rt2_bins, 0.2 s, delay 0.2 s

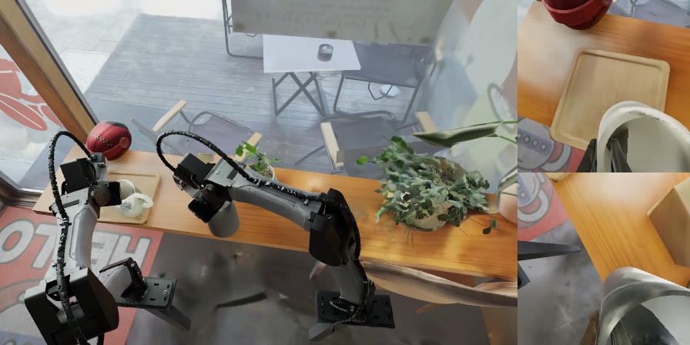R 200 127 150, 14 32 -94, 86 -51 -4, 11. L 247 425 132, 59 24 -77, 25 -96 -10, 14. Camera -170 -44 888, 57 3 -82, 7 -100 1

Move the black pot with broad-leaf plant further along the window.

0 126 129 128 127 128 128 255 128 128 127 128 128 128 255
